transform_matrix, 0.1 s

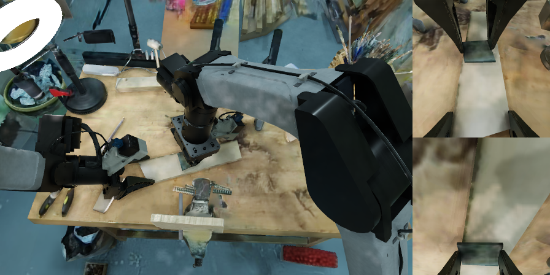R 320 11 22, -9 15 -98, -91 -41 2, 41. L 290 108 13, 19 -83 -52, -97 -23 2, 58. Camera 54 -4 570, 49 -4 -87, -4 -100 2
right matrix: 0.400 -0.912 -0.090 0.320 -0.899 -0.410 0.154 0.011 -0.177 0.019 -0.984 0.022; gripper: 0.041
left matrix: 0.140 -0.972 0.189 0.290 -0.506 -0.235 -0.830 0.108 0.851 0.020 -0.525 0.013; gripper: 0.058

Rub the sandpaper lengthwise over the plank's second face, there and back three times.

right matrix: 0.372 -0.920 -0.120 0.304 -0.910 -0.387 0.149 0.046 -0.184 0.054 -0.982 0.006; gripper: 0.029
left matrix: 0.139 -0.972 0.189 0.290 -0.507 -0.234 -0.830 0.108 0.851 0.019 -0.525 0.013; gripper: 0.045
